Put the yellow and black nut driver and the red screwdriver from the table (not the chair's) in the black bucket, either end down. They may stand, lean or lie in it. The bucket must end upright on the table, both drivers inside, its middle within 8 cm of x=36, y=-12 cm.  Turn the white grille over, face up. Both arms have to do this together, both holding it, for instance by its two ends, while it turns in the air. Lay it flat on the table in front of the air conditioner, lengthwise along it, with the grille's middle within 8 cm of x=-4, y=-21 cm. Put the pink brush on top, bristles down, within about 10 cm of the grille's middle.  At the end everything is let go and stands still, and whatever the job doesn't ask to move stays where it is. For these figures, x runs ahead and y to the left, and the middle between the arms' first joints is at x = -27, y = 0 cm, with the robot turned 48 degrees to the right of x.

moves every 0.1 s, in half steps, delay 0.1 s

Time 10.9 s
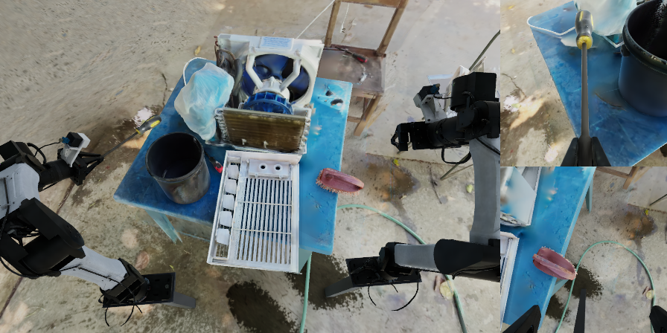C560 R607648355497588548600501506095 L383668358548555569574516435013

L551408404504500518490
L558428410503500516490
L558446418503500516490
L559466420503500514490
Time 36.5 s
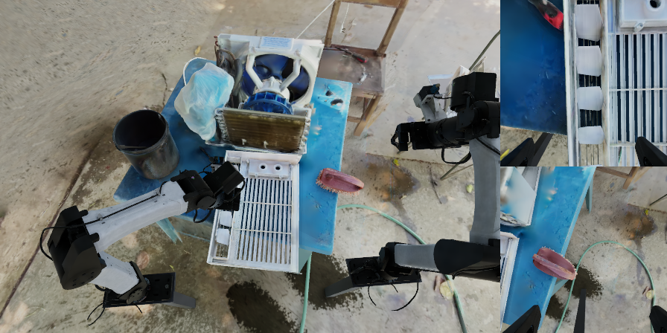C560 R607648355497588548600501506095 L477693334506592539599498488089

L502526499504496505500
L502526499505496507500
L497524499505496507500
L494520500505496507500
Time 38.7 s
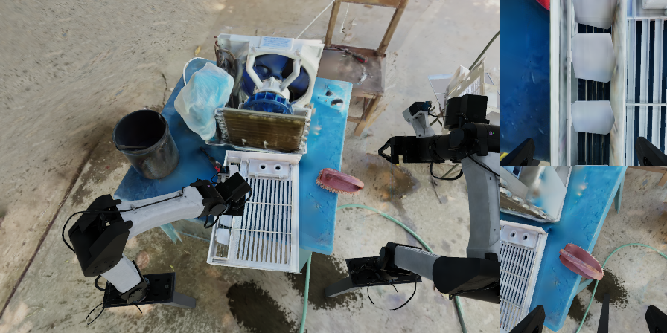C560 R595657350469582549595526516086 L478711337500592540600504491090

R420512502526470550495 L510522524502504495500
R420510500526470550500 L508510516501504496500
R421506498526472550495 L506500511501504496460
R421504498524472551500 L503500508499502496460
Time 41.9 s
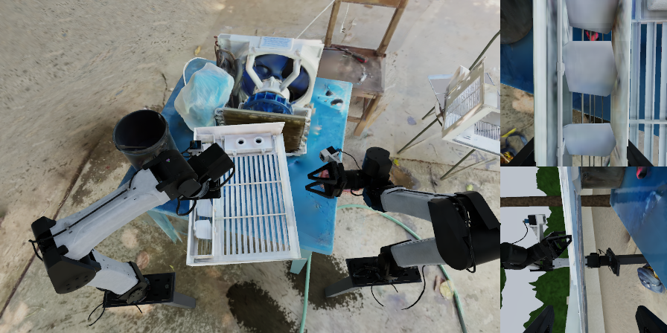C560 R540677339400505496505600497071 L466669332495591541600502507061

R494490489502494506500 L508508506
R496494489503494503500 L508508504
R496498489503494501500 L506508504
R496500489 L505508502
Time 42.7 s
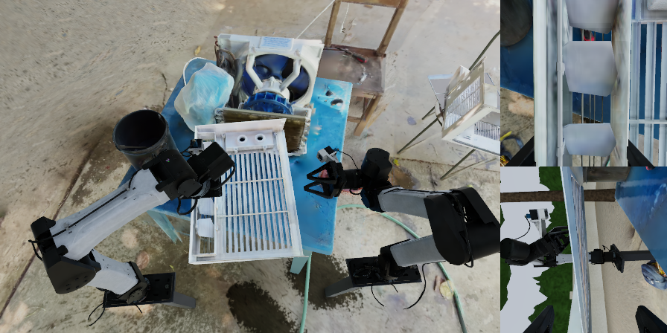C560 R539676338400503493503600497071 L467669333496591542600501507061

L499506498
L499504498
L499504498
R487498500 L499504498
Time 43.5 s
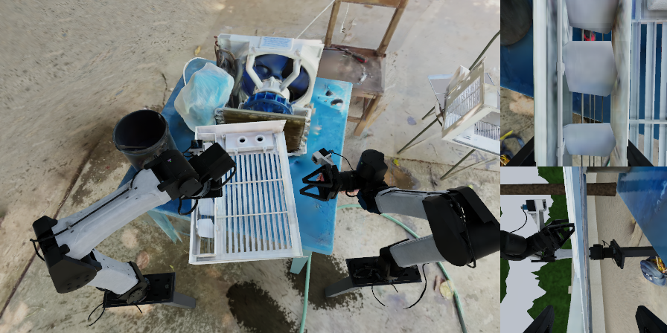C560 R533676333401503487503600498071 L467670333496591541600501507061

R429478522499512503500
R438480528501514502500
R447482529501514502500
R466486531501514502500
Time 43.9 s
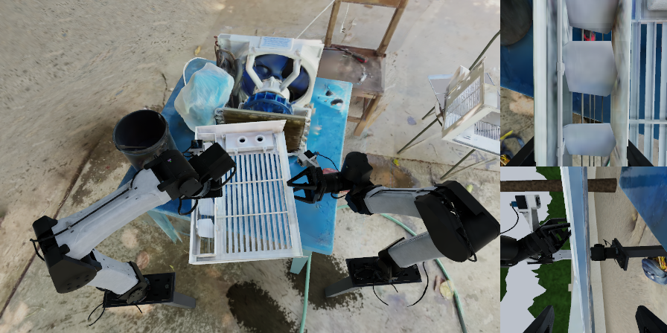C560 R523675332401503487504600499071 L467670333496591541600501507061

R480488528499512503500
R492490526499512503460
R493488523501510502460
R494488519501508502460
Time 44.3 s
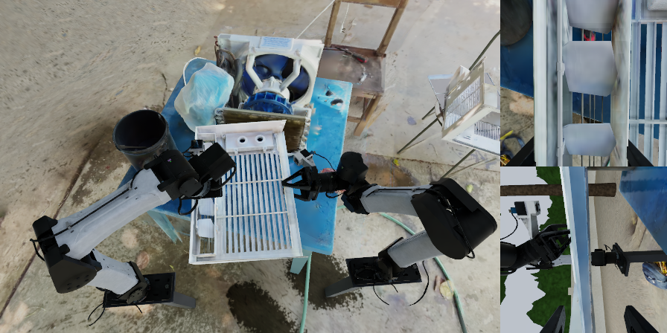C560 R522675334401504490504600498032 L467670333496591541600501507061

R493488517501506502468
R494490515499504503478
R496490514499504503490
R498488513501504502490
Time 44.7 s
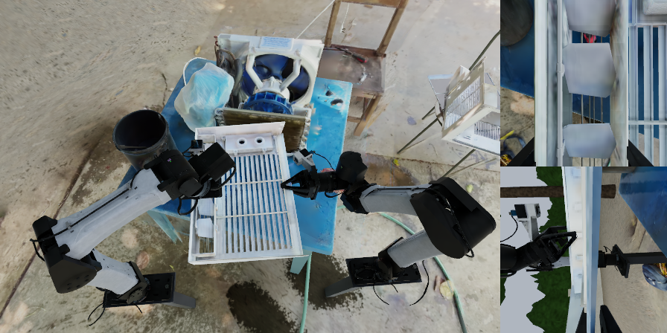C560 R521675334401504490504600498011 L467670333495591541600502507061

R500488511501504502490
R500488511 L500500500500498500535
R500488511 L500500500500498500535
R500488511503504503490 L499500498500500500529
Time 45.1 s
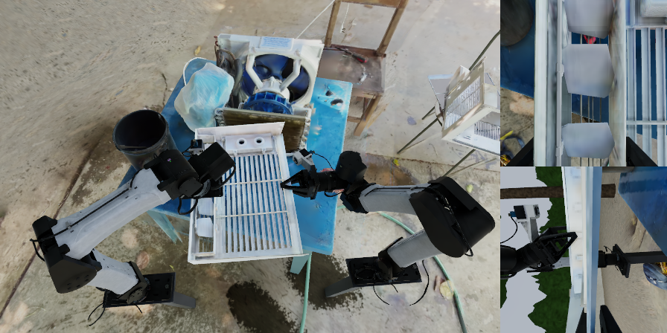C560 R521676336400506493506599492011 L469669334498590543600498508093

R501478502513500506490 L488504489494502506500
R501468491520494510490 L483506487493502509500
R500466487520490510490 L483506487493502511500
R500468487520490510490 L485506488494502508500
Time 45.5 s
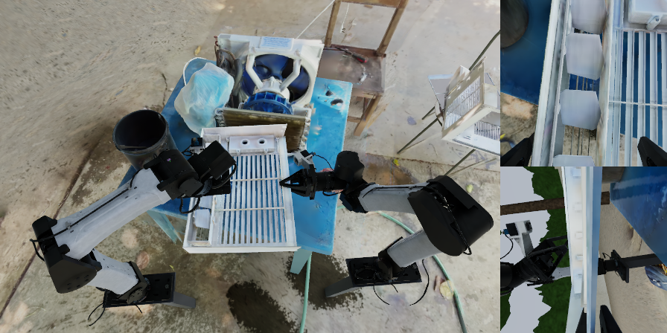C560 R521678338400507496508599489011 L469669334498590543600498508094

R500470487518492511490 L489484481496502508500
R502476489515494507490 L495462474
R502484493510496505490 L474446475501498504487
R503492497 L448448478503494503487
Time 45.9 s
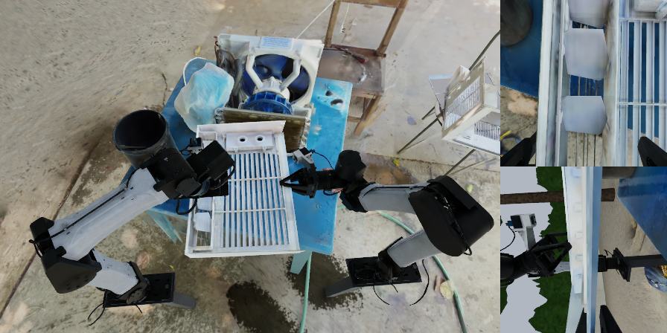C560 R520674336400503492503600497011 L468663331499590543600498507089

L428462483503492508493
R512504504 L413474492506490506481
R521502505 L405488508509490507481
R532502506 L399504514510490509491
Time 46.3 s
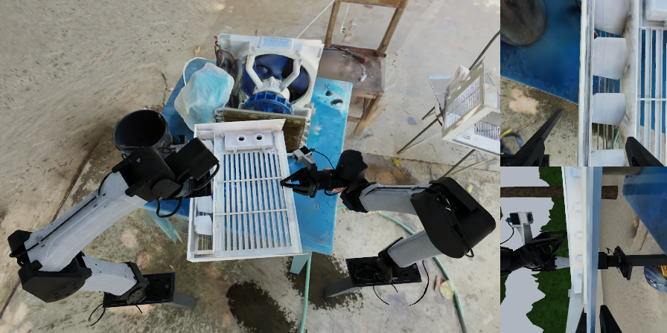C560 R521672336400502491502600500011 L457657328497590544599497511063

R526508502494502496490 L431510514508494510500
R544504499492500494490 L439530525511492513488
R562498495489500493490 L449546537515490512488
R563500493485500494490 L457548540516490509494
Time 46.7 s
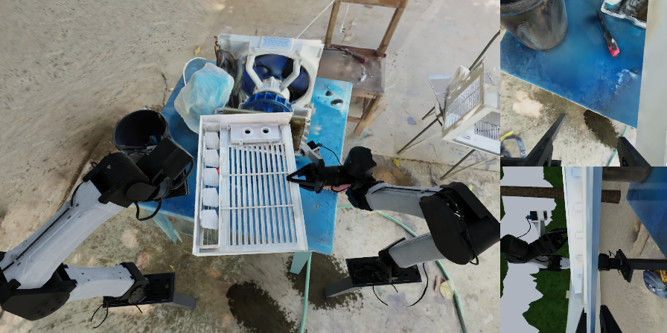C560 R528667338400500493500600505011 L446660330493588547599499517052

R550488491483500493490 L482536545520492504500
R532480489478498491490 L504530549522494501500
R525468487473496488490 L511536549522492501500
R521450495473498490490 L513538549520492502500
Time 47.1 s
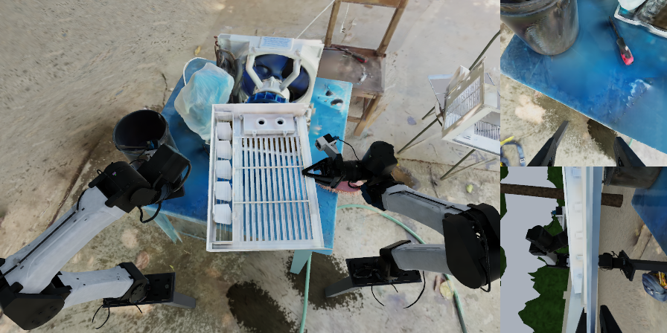C560 R535658336400499493499600508011 L444666334490585552598499520052

R516444499476500491490 L516538547520492502500
R517448505471502491490 L518538547519490500500
R510480509466504488490 L515530537515490499500
R510482509464504489490 L516532535515492499500
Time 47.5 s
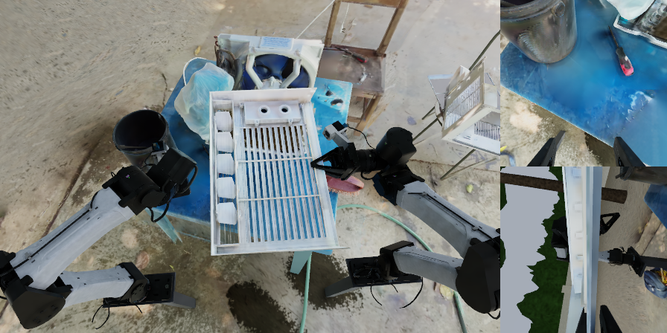C560 R538642335400499490498599513011 L445672338488582557597498523052

R510476509464504489490 L518534534515492501500
R512458511467504490490 L519542536515490501500
R510470509471504491490 L515536531511492502500
R511466507471504491490 L513534531513492502500
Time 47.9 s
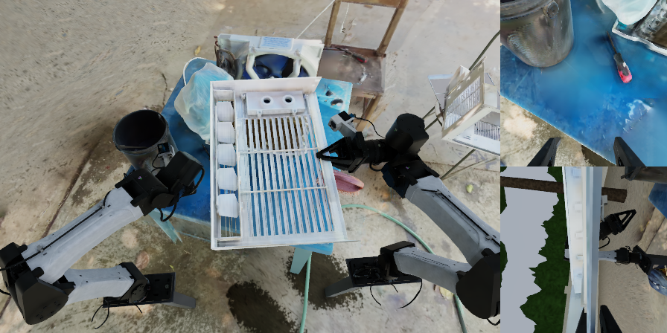C560 R540632335400499491499599511011 L448676342487579560597497525052

R510468505470502492490 L514534533515490501500
R513456506467502490490 L516542535515490501500
R510474509470504492490 L512536530513492502500
R504504511468504492490 L516540535515490501500
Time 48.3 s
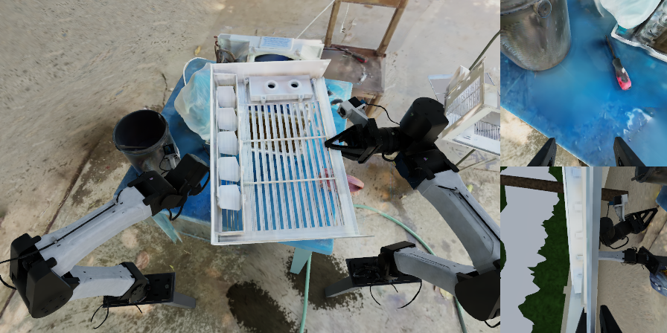C560 R542619334400500491499599514011 L450681345485577563596496528052

R499536515463502492490 L522546539519488500500
R498546520461504490490 L528558545522486501500
R496544520463504492490 L531564546522484501500
R496542520465504491490 L534556550525482500500
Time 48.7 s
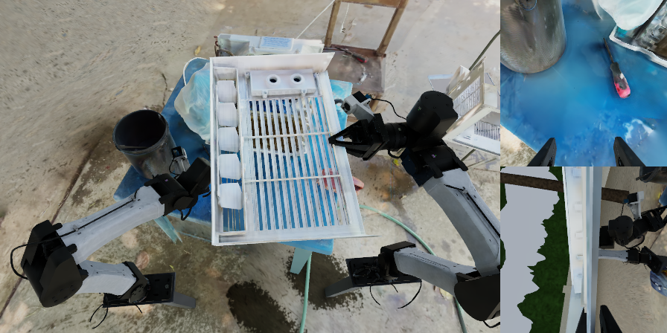C560 R542618333400500491499599512011 L453689350482573566595496531052

R496540520468504492490 L536550549527480499500
R496538520470504492490 L539546546527476499500
R498532518475504494490 L539544546528474501500
R500522511482504496490 L545534546528472501500
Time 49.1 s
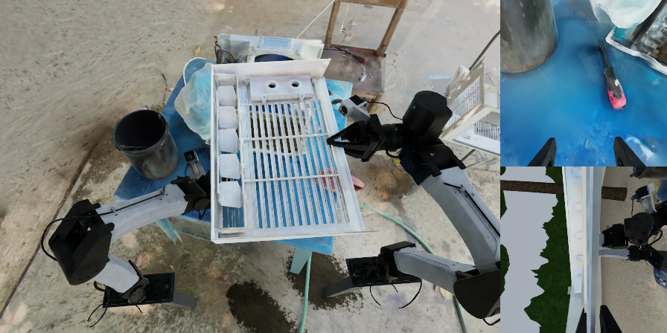C560 R542622335400502492502600502011 L460699355475567570592495538052

R501512504490502497490 L551524548532470500500
R501508496494498500490 L531510534525478500500
R500504494 L524512526522478501500
R500500494 L518514521520478504500
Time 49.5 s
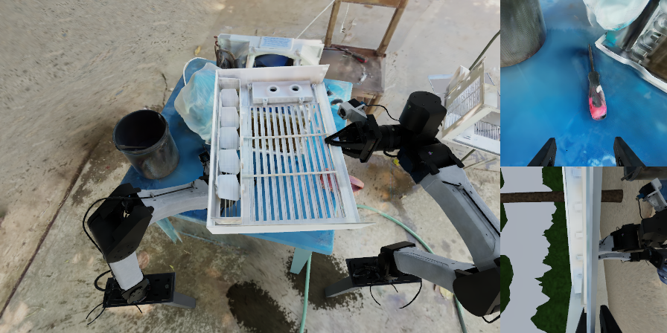C560 R542624337400503494503600495011 L467702361468560573588490547052

R500494494 L525518523518478504500
R500490494507496502490 L512520511511484509500
R500492494507496502490 L502518506510486509500
R502494493 L498514505510486509500
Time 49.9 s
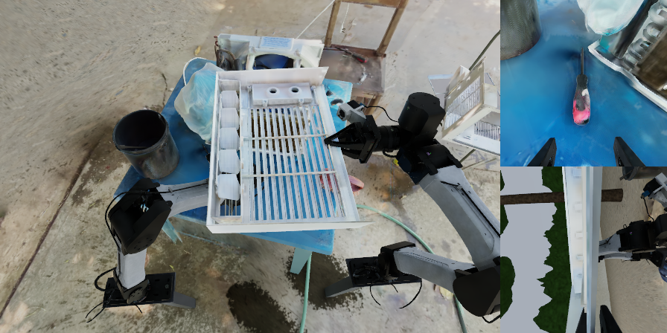C560 R542624337400503494503600495011 L473703364464556574584485552052

R500494494 L503516508510488509500
R501496496 L504520505508488510500
R501496497 L503520501506490511500
L503518503506490511500
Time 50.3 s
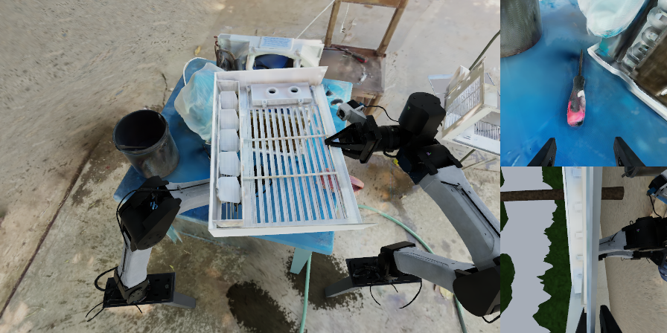C560 R542624336400502492502600497011 L475704366460554574581483556052

L501518502506490511500
L496518501504492511500
L490516497504494511500
L488514496502496512500
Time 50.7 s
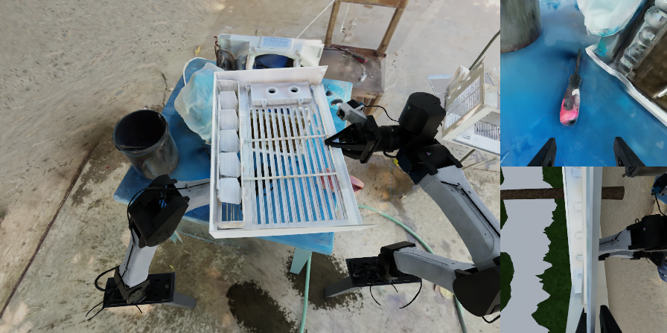C560 R542624336400502492502600498011 L477705367458553574579482558052

L490512495502498512500
L490514497502498512500
L492514496502500512500
L493512498501500510500
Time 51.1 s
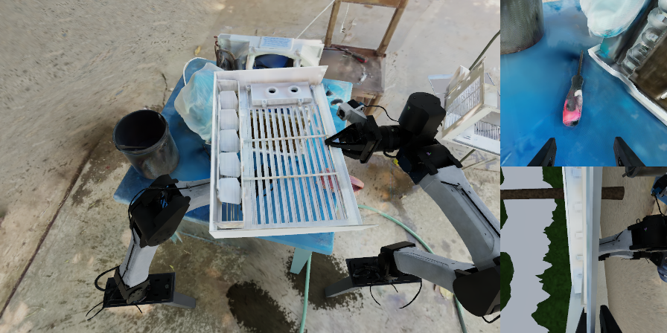C560 R542624336400502492502600498011 L476706367456551574579484559052

L495506498500500506500
L496502499
L497502499
L497504499
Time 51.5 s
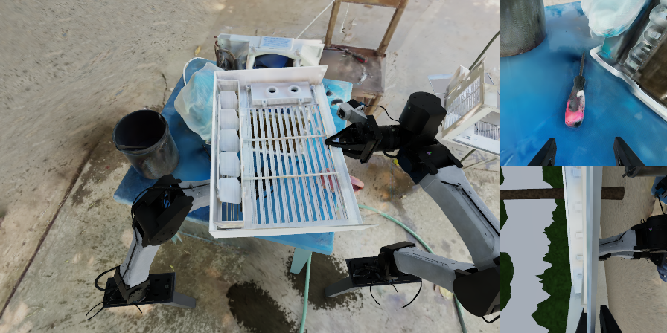C560 R542624336400502492502600498011 L475706367455550574580485559052

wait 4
L493508505499502504500
L489516510501504508500
L478528522501508516500
L473536533504514524500
L468536543505514526500
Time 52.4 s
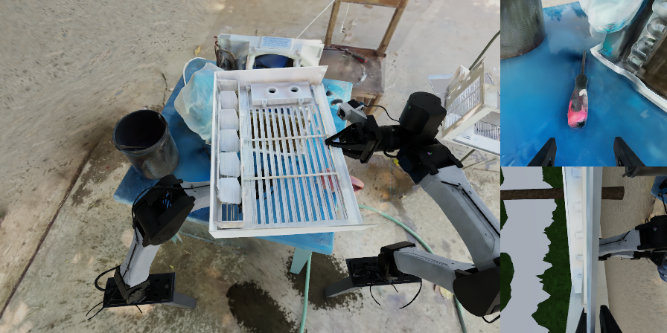C560 R542624336400502492502600497011 L473710367454547575583492556052

L468532549507514525500
L481522549508512516500
L489516546510510509500
L494512542508506504500
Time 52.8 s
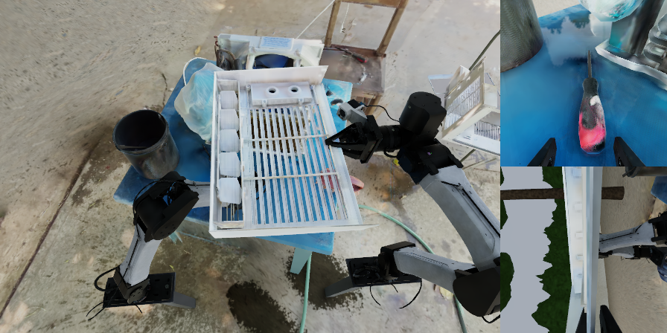C560 R542623336400502492502600497011 L468717372453541578586503550052

L494512538506504500500
L495506529506502498500
L496502518
L498498513505500496460
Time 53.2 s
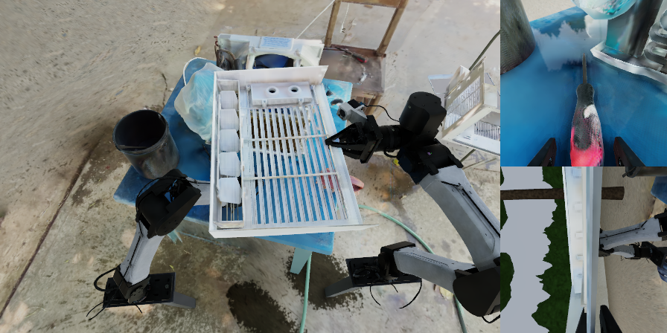C560 R542623336400502492502600497011 L467719375454539579587503549052

L499498509503500497460
L497498510503500497468
L496500508503500497476
L496500508501498497476
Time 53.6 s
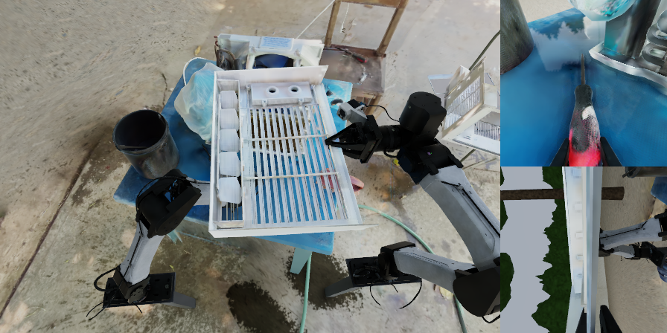C560 R542624336400502492502600497011 L467719376454539580587503549026

L498498505501498497476
L501492491
L507486477
L507466453498498494490
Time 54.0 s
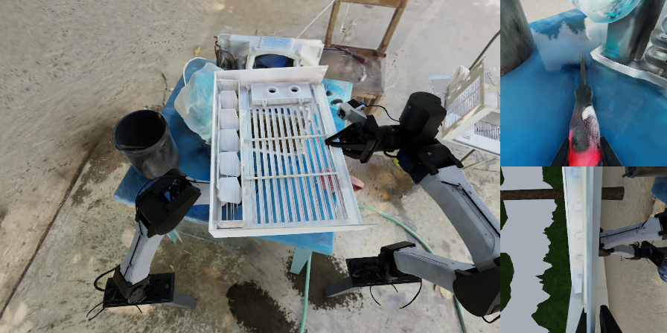C560 R542624336400502492502600497011 L466719376454538580587502550026

L504446431497498492490
L490406429501506485490
L477370445507510477490
L462350464508514470490
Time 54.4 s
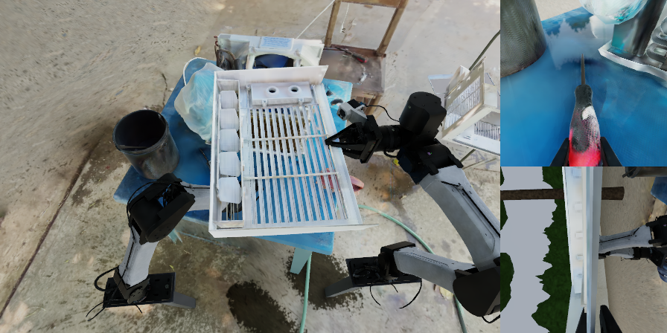C560 R542624336400502492502600497011 L464711366456541580588500548026

L462344482510518467490
L459354487510522469490
L459362487507526472490
L460366488505524471490
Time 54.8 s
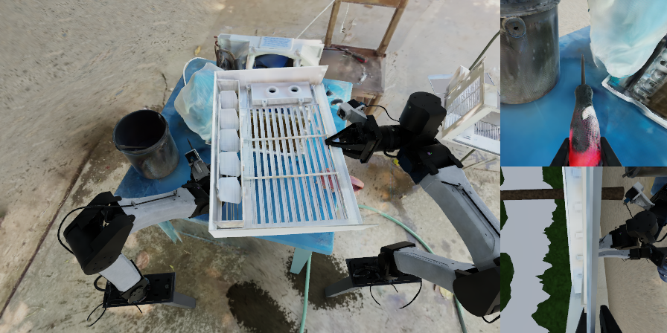C560 R542624336400502492502600497011 L455687363468542585589483542026

L459366491502522470490
L449378494493510467490
L444386496486502465490
L446402502479490463490
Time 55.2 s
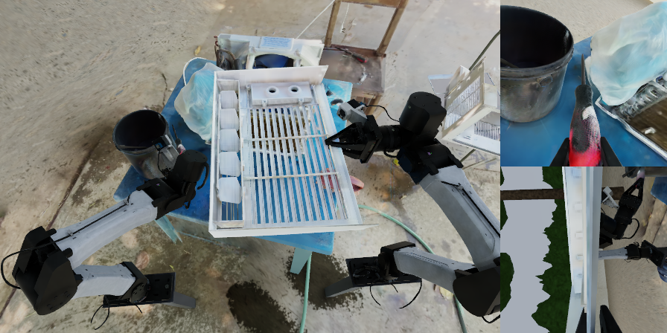C560 R542624336400502492502600497011 L444666364477545586586468540026

L444422498474484462490
L447448495469478464490
L449468494465474468490
L453480493464472468490
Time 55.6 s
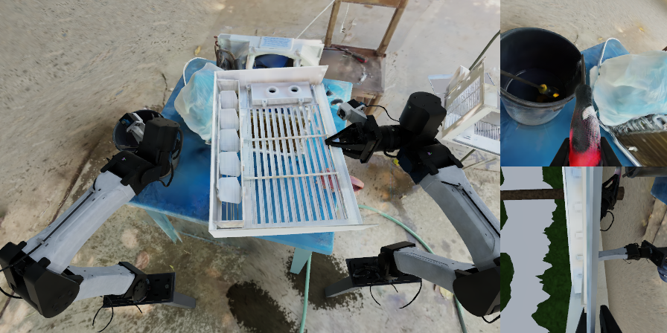C560 R542624336400502492502600497011 L433653367474557578573459554026

L451480492464470468490
L450474490465468466490
L449470488467466465490
L470484481474478475490
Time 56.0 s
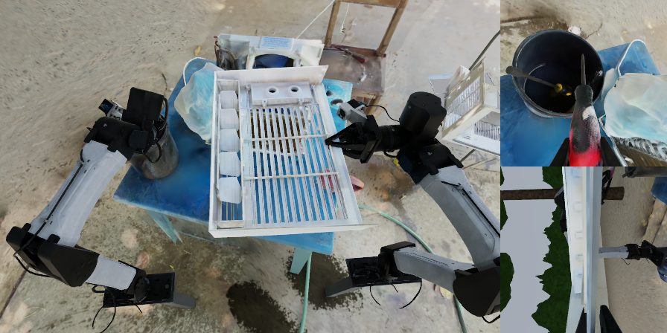C560 R542623336400502492502600497011 L424648371470572563556460573026

L492498471481490483490
L507506466488498489490
L511498477495500491490
L512492485499500492490
